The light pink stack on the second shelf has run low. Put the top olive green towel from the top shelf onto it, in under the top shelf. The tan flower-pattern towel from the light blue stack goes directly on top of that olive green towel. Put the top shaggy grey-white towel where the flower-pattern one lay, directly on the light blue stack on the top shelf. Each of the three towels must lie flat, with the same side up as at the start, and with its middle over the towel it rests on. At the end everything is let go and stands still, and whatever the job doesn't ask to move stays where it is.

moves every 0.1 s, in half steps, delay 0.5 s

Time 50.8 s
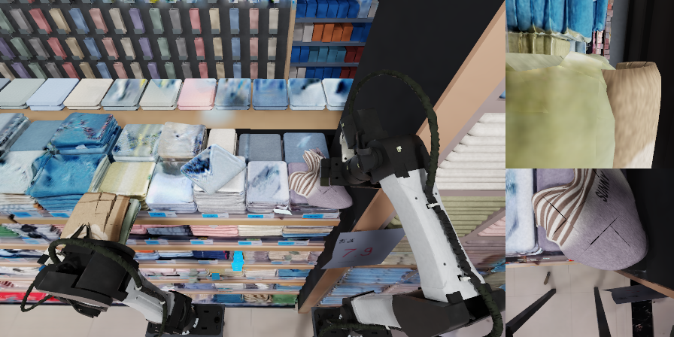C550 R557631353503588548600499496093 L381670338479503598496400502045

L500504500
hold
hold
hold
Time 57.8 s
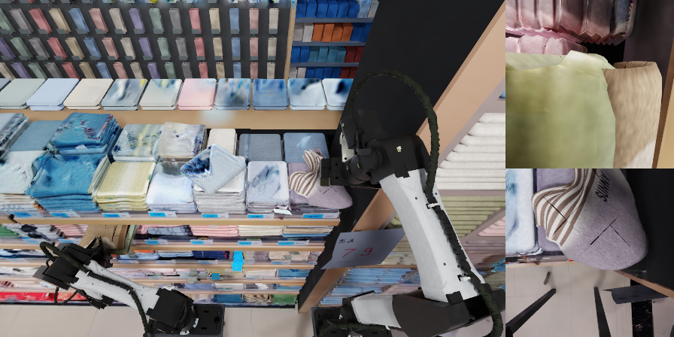C550 R557631353503588548600499496093 L357726354475512596491401510045

L474470515503494505500
L473470509505494504500
L475472504505494504500
L474472502505494504500
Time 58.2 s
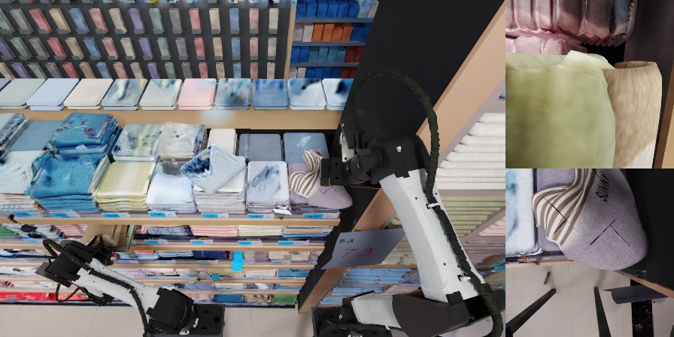C550 R557631353503588548600499496093 L357726356474512596492401510045

L475472504503494505500
L475472504503494505500
L479474502503496505500
L483476502
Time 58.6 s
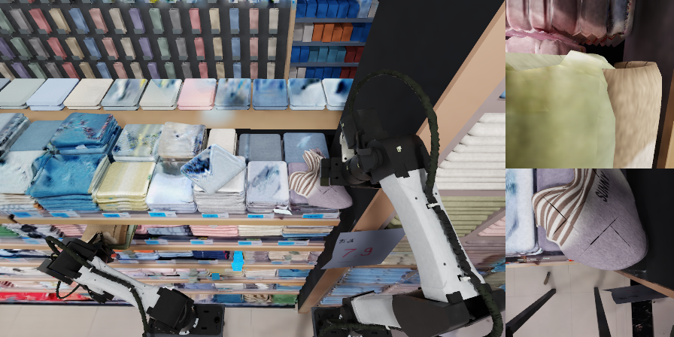C550 R557631353503588548600499496093 L357725358474511596492401510045

L489482501
L496492500
hold
hold
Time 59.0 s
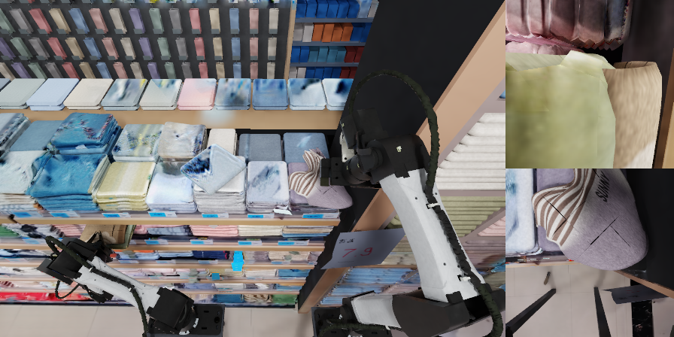C550 R557631353503588548600499496093 L355724358473511596493401509045

hold
hold
hold
hold
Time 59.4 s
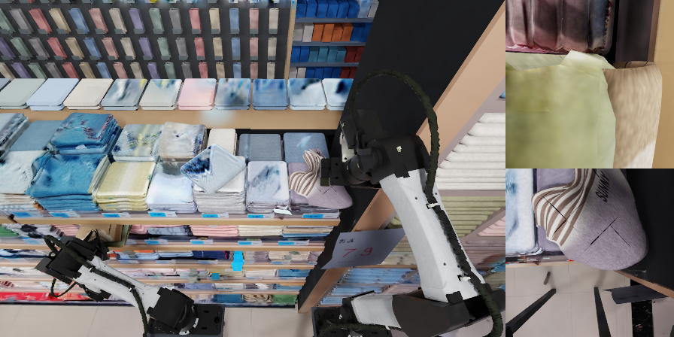C550 R557631353503588548600499496093 L354722358472509596495400508045

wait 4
L504512512
L505522522
L504530538
L508540550
L512548554499498494500
L512548550498496492500
L508544529498496492500
L505542522495494491500
L503540519496494493500
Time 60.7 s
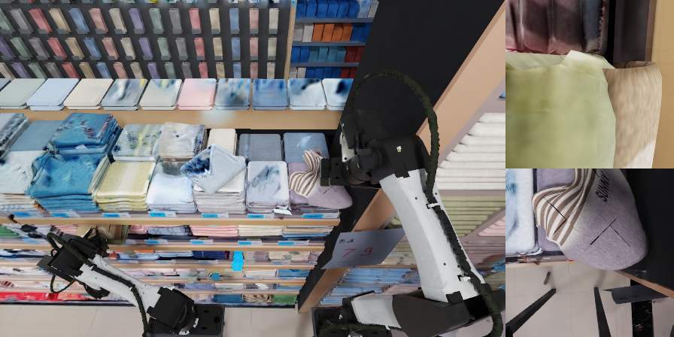C550 R557631353503588548600499496093 L353722363473508596498400507045

L503540523496494493500
L506538520496496493500
L509536518496498493500
L509534518496498493500
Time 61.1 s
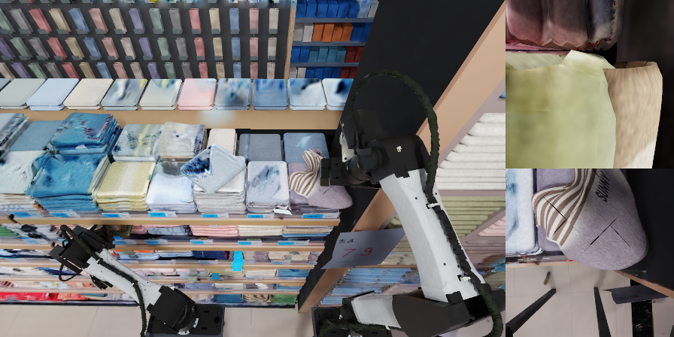C550 R557631353503588548600499496093 L354724371474507596497400506045

L508534520495500494500
L510534524495500494500
L511532526495500494500
L510532524496500493500
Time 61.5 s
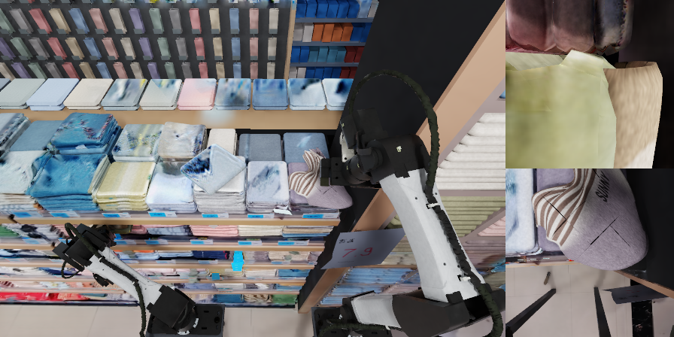C550 R557631353503588548600499496093 L353725373472507596497400506045

L510530520496500493500
L510528515496500493500
L508528507495500494500
L507528505495500494500
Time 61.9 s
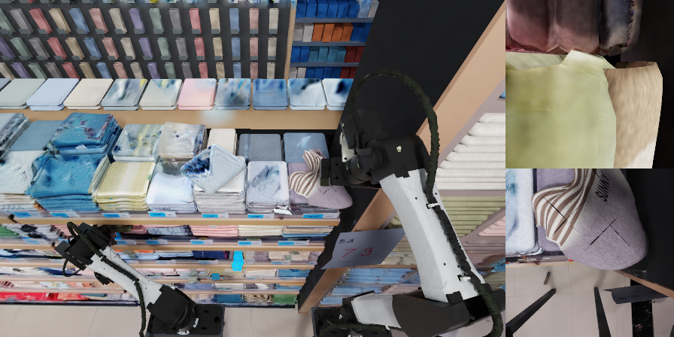C550 R557631353503588548600499496093 L353726375471507596497400507045

L509528504495500494500
L506528504495500494500
L507528501495500494500
L505528497495500494500
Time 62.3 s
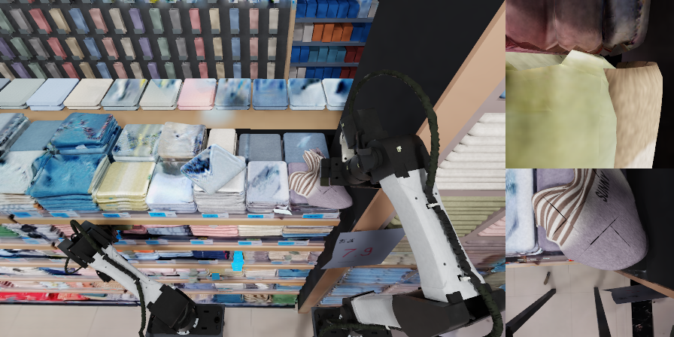C550 R557631353503588548600499496093 L353726377471507596497400507045

L505528493494500492500
L504526494494500492500
L504522494494500492500
L502522495494500492500
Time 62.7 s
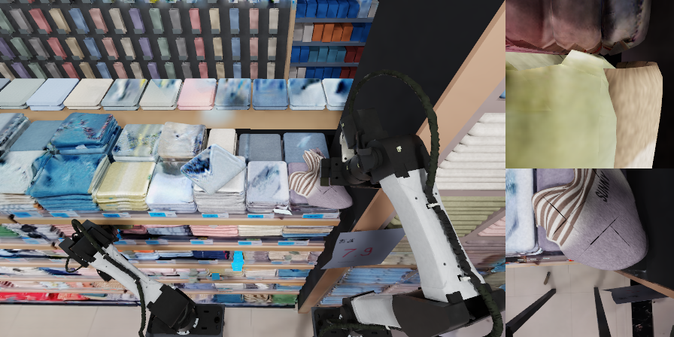C550 R557631353503588548600499496093 L354726378472506596498400506045

L502522495494500492500
L502520495495500491500
L503518496496500493500
L504516498496500493500
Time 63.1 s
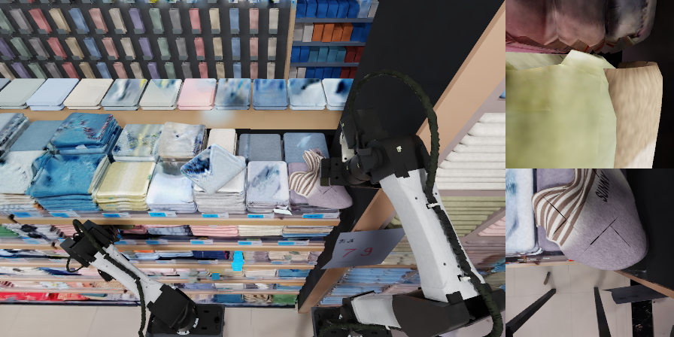C550 R557631353503588548600499496093 L354727378472506596498400506045

L504514498497500495500
L504512498497500495500
L504510498
L504510498
L504508498
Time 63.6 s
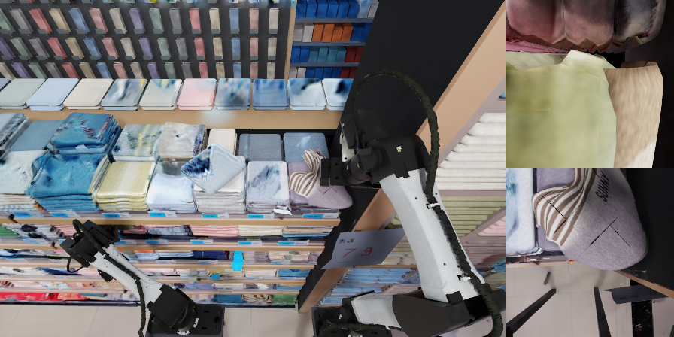C550 R557631353503588548600499496093 L354728378472508596497400507045

L504508498
L504508498
L502508499
L502506499
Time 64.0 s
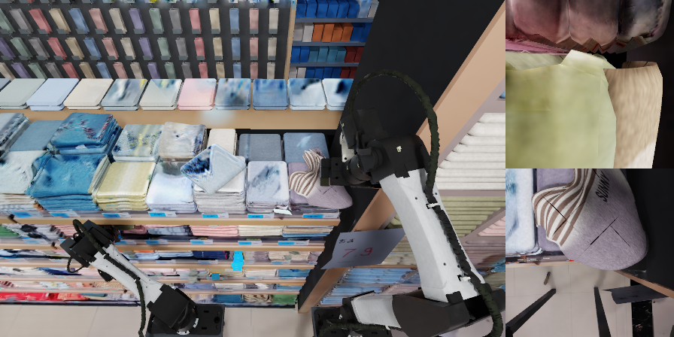C550 R557631353503588548600499496093 L354728378472508596496400507045

L502506499
L502506499
L502506499
L502504499
L502504499
L502504499
L502504499
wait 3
L500500500
L500496500
L500494500499500498514
L498490501499500498508
L497484495501500502513
L492470493504500507507
L494474483504500507506
L493482474
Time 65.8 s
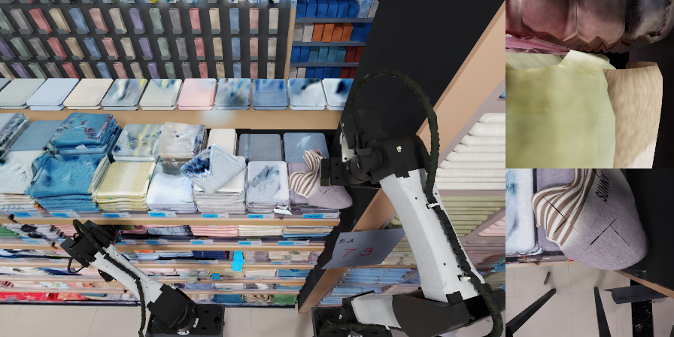C550 R557631353503588548600499496093 L355730378472510595494401509049

L493486468503502505500
L491488469503504505500
L491486473504504507500
L492478480505506511500
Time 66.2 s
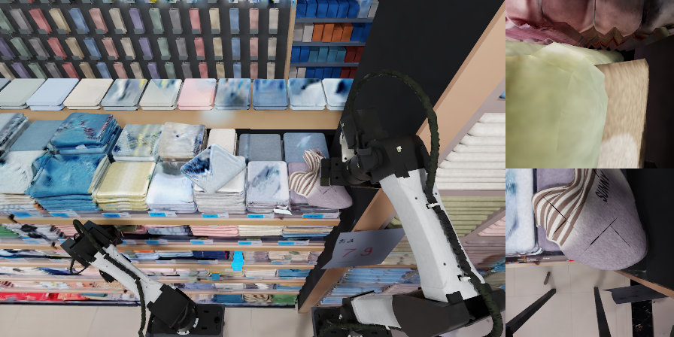C550 R557631353503588548600499496093 L356731377472511595493401509061

L494474483506506515500
L494472483506508515500
L494470483506508517500
L493470486506508517500
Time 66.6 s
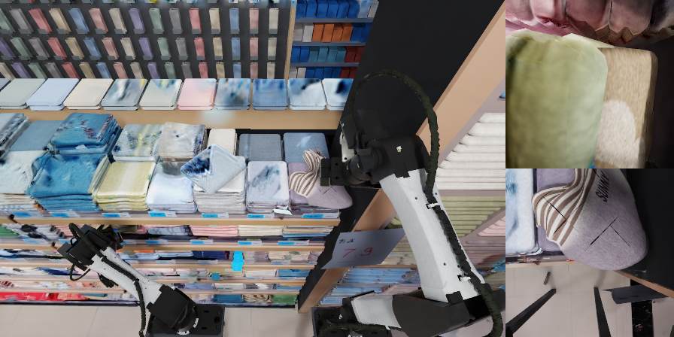C550 R557631353503588548600499496093 L357733372473513595489401510062

L493470490506506517500
L492468497506504517500
L491468500506502517500
L489468501506502517500
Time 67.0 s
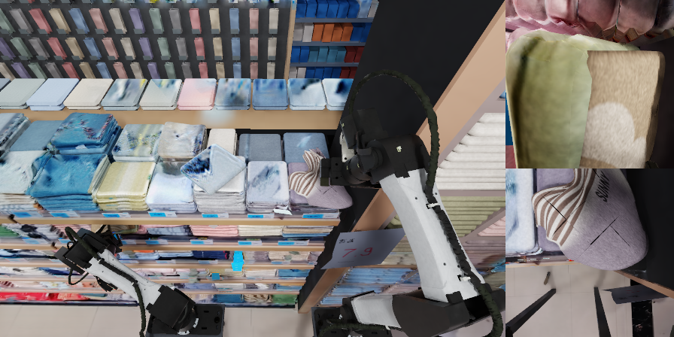C550 R557631353503588548600499496093 L357733369476513596489401511062

L489466501506502517500
L487468502506502517500
L487470502506500515500
L488474504505500513500
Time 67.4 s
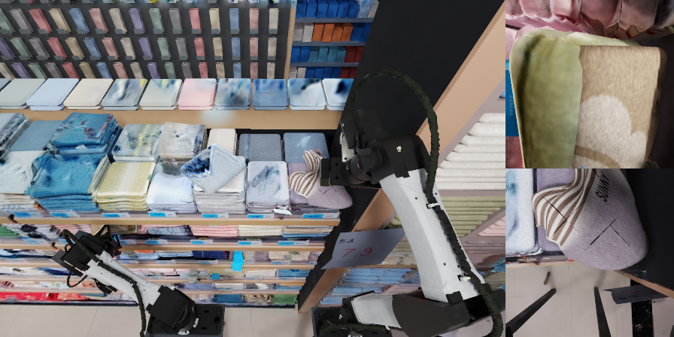C550 R557631353503588548600499496093 L358734368477513596489401511062

L488478504505498509500
L490482503504498507500
L492486502
L494488501
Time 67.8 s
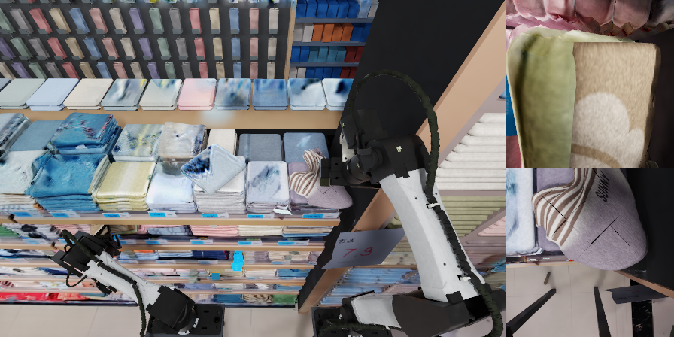C550 R557631353503588548600499496093 L358732367478511597492401510062

L495490503
L494490501
L494490501
L496490502
